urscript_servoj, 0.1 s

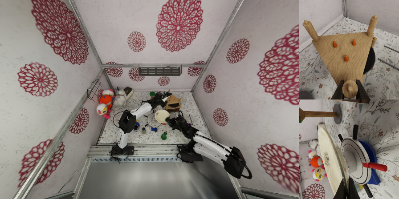R joints 39 49 24 -7 -2 90, 229 -114 141, 65 54 -53, -41 -35 -85, 4. L joints -42 117 97 -12 11 9, 413 -121 207, 49 -71 -51, -84 -55 -3, 18. Camera -129 58 897, 64 0 -77, -1 -100 -1
servoj([0.6758, 0.8624, 0.4147, -0.1269, -0.0276, 1.5751]) # right
rq_move(244) # right
servoj([-0.7314, 2.0424, 1.6870, -0.2061, 0.1901, 0.1518]) # left
rq_move(205) # left

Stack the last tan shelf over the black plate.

rq_move(255) # right
servoj([-0.7364, 2.0630, 1.6673, -0.1503, 0.2526, 0.1536]) # left
rq_move(242) # left
